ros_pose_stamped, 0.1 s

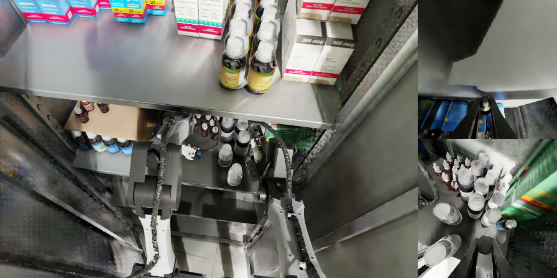R 372 -92 131, 73 15 -67, 38 -90 22, 23. L 410 226 20, 10 48 -87, -99 13 -4, 19. Camera -3 9 843, 50 7 -87, 14 -99 0
right_pose: {position: {x: 0.3718, y: -0.0924, z: 0.1311}, orientation: {x: 0.886, y: 0.225, z: 0.405, w: 0.021}}
right_gripper: {position: 0.0226}
left_pose: {position: {x: 0.4098, y: 0.2265, z: 0.0198}, orientation: {x: -0.641, y: 0.724, z: 0.153, w: 0.204}}
left_gripper: {position: 0.0186}

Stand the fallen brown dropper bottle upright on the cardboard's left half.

right_gripper: {position: 0.0153}
left_pose: {position: {x: 0.4122, y: 0.1935, z: 0.0454}, orientation: {x: -0.660, y: 0.714, z: 0.106, w: 0.207}}
left_gripper: {position: 0.0114}
